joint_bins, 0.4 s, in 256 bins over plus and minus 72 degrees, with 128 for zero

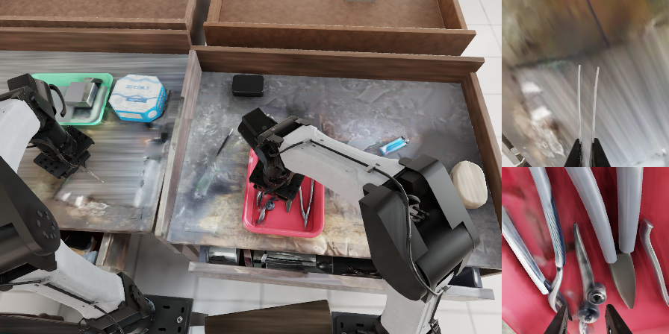R joints 39 113 79 -54 0 61, 284 -12 25, 3 3 -100, -36 -93 -4, 34. L joints 30 101 75 -56 -5 -33, 296 436 73, 6 14 -99, 89 -46 -1, 10. Camera 10 0 704, 44 6 -90, 8 -100 -3

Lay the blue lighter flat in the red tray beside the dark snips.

112 123 133 117 128 125 89 92 119 124 123 127 124 0
